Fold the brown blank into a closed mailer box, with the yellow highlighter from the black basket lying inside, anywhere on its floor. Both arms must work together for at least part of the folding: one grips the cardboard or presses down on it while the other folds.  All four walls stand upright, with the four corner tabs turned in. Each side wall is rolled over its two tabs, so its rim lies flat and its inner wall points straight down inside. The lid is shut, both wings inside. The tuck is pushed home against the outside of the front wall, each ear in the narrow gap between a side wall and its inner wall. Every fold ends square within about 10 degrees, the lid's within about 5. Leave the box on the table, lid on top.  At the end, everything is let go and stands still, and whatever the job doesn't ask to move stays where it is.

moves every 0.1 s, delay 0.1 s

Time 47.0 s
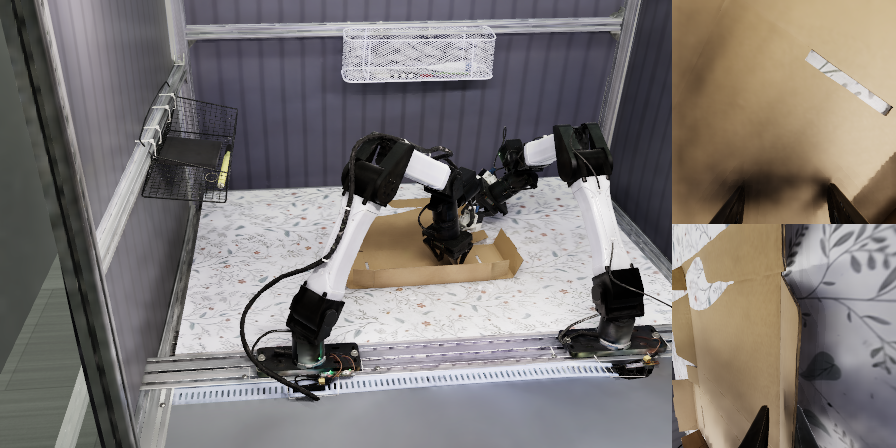C530 R583721639428569512570571509014 L565726583514598514564503423053

R496507502 L494510493497500503500
R496506502 L494511493497500503500
R497506503 L494510493497500503500
R497506503500501499490 L494510493497500503500
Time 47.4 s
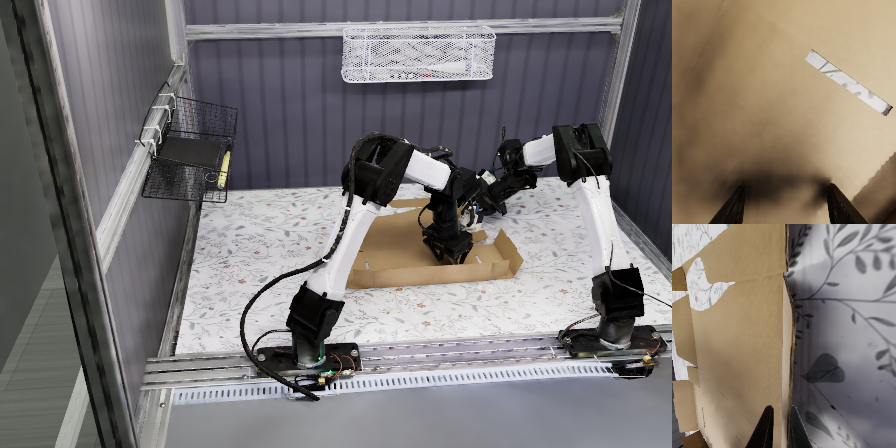C530 R582721639428569512570571509011 L565726583514598514564503423053

R498506502500501499490 L494510493497500503500
R499504501 L494510493497500503500
R499503501 L494510493497500503500
R499503501 L494510493497500503500
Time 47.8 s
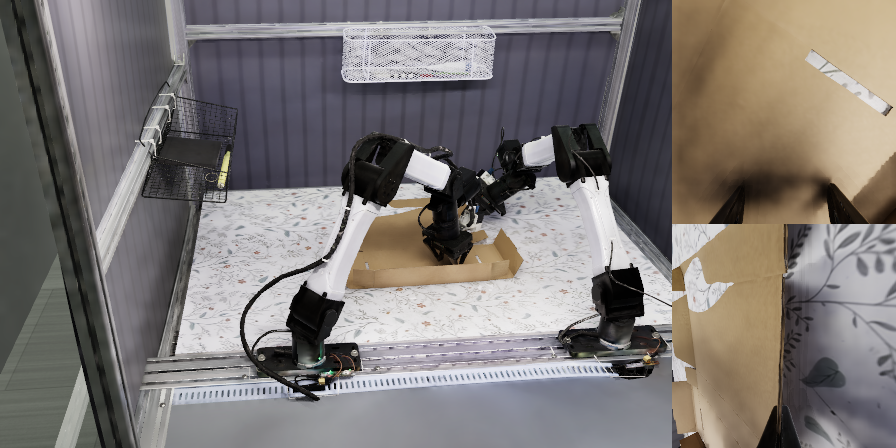C530 R582722640429569512570571509002 L565726583514598514564503423053

R499503501 L494510493497500503500
R499494504508501501500 L494511493497500503500
R498485506515501502500 L494511493497500503500
R499478504520501502500 L494511493496500503500
R499471502522500501500 L494511493496500503500
R500466499523500501500 L494511493496500503500
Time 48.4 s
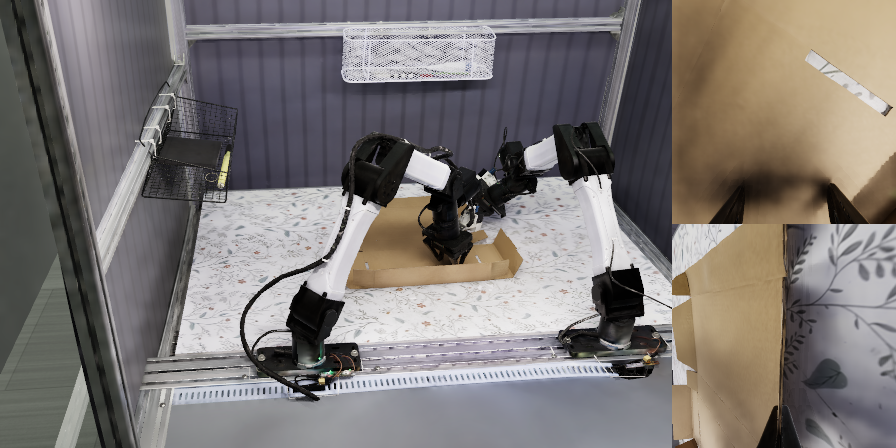C530 R582721640427566519568572513002 L565726584514598515564503423053

R500463497524499501500 L494510493497500503500
R500460494524499502500 L494510493497500503500
R501457492523498502500 L494510493497500503500
R501455488522498503500 L494510493497500503500
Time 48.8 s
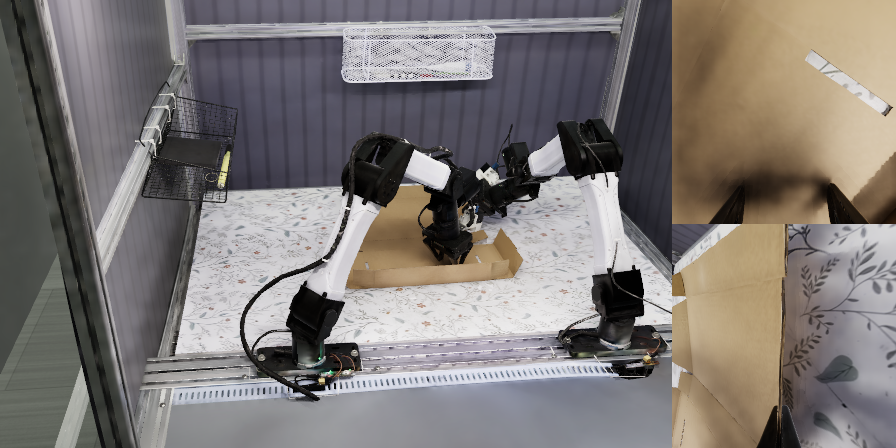C530 R582717638428562532569567526002 L565726584514598515564503423053

R501453484521497504500 L494510493497500503500
R501452480520497504500 L494510494497500503500
R499452477519496504500 L493510494497500503500
R498452474518495505500 L492510495497500503500
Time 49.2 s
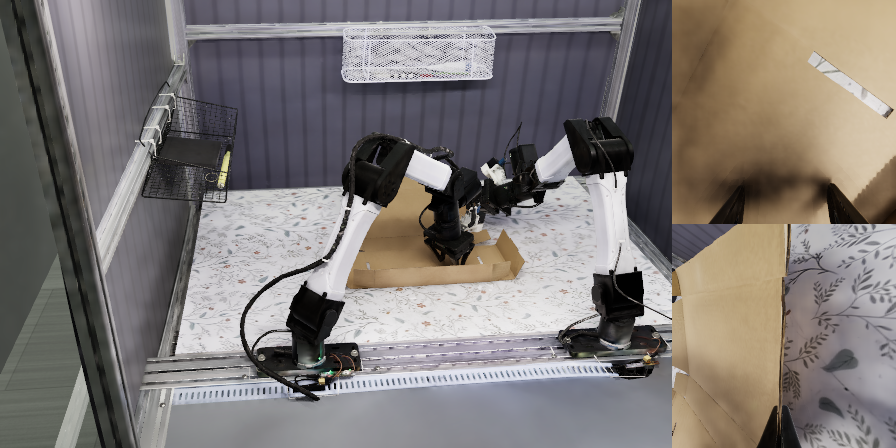C530 R584712636429557542571562534002 L566726583514598514563502423053

R496453472518494505500 L491510497497499504500
R496457469517493505500 L490510497497499504500
R496463467516493504500 L490510497497499504500
R496472464513493503500 L490510497497499503500
